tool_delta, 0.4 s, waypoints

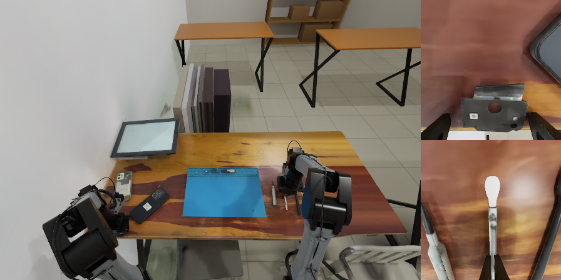R 317 813 434, -1 100 -1, 99 1 -12, 5. L -405 812 286, -1 100 1, 100 1 -4, 86. Camera 823, -2 72 69, 100 3 0

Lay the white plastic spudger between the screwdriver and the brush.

R500500501499500502540 L496504504499499499459
